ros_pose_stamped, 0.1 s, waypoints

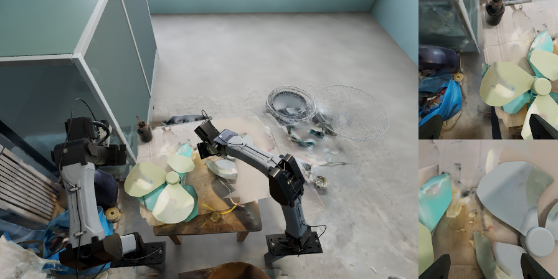R 394 1 129, 48 11 -87, 26 -97 2, 74. L 273 354 305, 47 1 -88, 1 -100 0, 92. Camera -142 31 987, 56 -3 -83, -6 -100 -1
right_pose: {position: {x: 0.3936, y: 0.0012, z: 0.1293}, orientation: {x: -0.958, y: -0.128, z: -0.254, w: 0.024}}
right_gripper: {position: 0.0737}
left_pose: {position: {x: 0.2735, y: 0.3545, z: 0.3051}, orientation: {x: -0.970, y: -0.003, z: -0.242, w: 0.003}}
left_gripper: {position: 0.0922}

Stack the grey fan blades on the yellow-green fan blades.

right_pose: {position: {x: 0.3956, y: -0.0668, z: 0.1065}, orientation: {x: -0.955, y: -0.162, z: -0.244, w: 0.032}}
right_gripper: {position: 0.0742}
left_pose: {position: {x: 0.2735, y: 0.3545, z: 0.3053}, orientation: {x: -0.970, y: -0.003, z: -0.242, w: 0.003}}
